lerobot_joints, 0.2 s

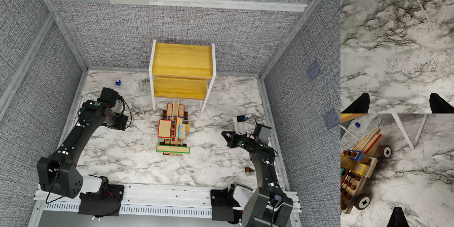R joints -18 65 33 -26 -47 -13, 277 -262 129, 57 58 -57, 35 -81 -47, 0. L joints -10 82 71 -65 0 0, 289 251 160, 25 -4 -97, -18 -98 0, 77. Camera -91 0 981, 48 0 -88, 4 -100 2
{"right_j1.pos": -17.5, "right_j2.pos": 64.7, "right_j3.pos": 33.5, "right_j4.pos": -25.6, "right_j5.pos": -47.3, "right_j6.pos": -12.9, "right_grip.pos": 0, "left_j1.pos": -10.4, "left_j2.pos": 82.1, "left_j3.pos": 70.8, "left_j4.pos": -64.6, "left_j5.pos": -0.2, "left_j6.pos": -0.2, "left_grip.pos": 83}

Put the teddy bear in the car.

{"right_j1.pos": -27.9, "right_j2.pos": 64.7, "right_j3.pos": 36.5, "right_j4.pos": -45.7, "right_j5.pos": -38.6, "right_j6.pos": 0.5, "right_grip.pos": 0, "left_j1.pos": -10.4, "left_j2.pos": 82.1, "left_j3.pos": 70.8, "left_j4.pos": -64.6, "left_j5.pos": -0.2, "left_j6.pos": -0.2, "left_grip.pos": 84}
